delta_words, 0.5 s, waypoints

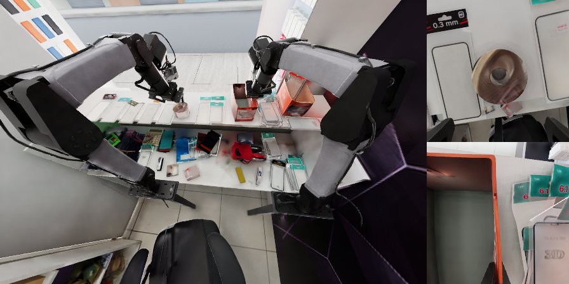R 175 380 494, 1 91 41, 100 -2 2, 3. L -201 347 451, 9 94 32, 96 -1 -27, 92. Camera 803, -4 84 54, 100 5 0

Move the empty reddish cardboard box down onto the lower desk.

R left 2 up 26 near 6 tipaway 1 tipleft 1 close 3 L right 0 tipaway 0
